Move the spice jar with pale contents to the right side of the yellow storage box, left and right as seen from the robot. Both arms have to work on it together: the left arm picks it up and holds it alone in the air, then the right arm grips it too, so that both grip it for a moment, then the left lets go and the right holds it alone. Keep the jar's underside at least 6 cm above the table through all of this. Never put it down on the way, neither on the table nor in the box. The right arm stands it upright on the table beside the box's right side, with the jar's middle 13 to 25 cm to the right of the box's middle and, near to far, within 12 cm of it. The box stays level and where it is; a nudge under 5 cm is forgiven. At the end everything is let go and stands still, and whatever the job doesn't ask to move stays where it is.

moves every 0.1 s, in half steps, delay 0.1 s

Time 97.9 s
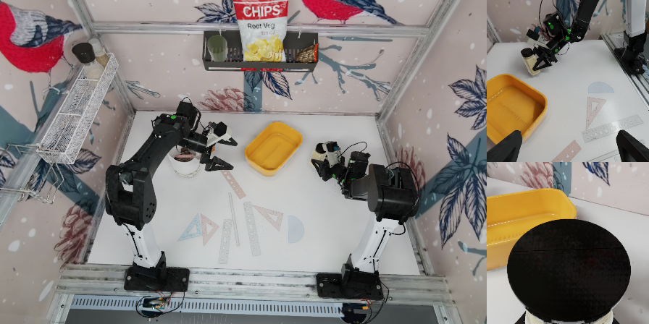C556 R569731406449537578585504553042 L490685378590542487486499401088

R525514511506508498490
R523512511508506496490
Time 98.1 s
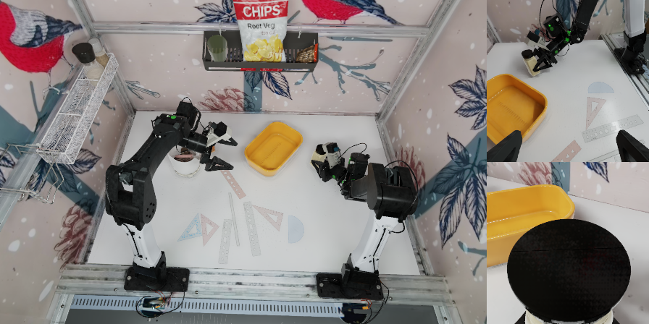C556 R570733406450537578585504553042 L490685378590542487486499401088

R521514509506506496490
R521512511508506496490
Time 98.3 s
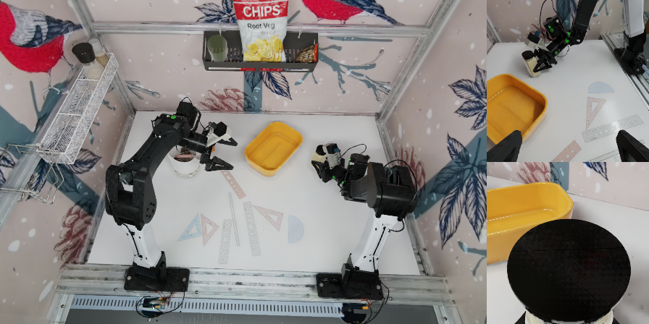C556 R570734406450537578585504552042 L490685378590542487486499401088

R521506509508506498490
R521502509508506496490
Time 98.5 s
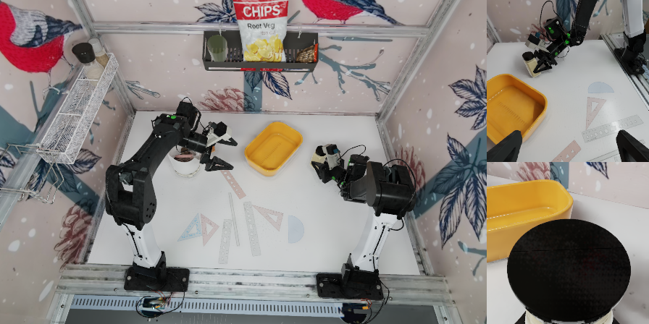C556 R570735406450536579585503552042 L490685378590542487486499401088

R520502507504506498490
R518502507504506498490
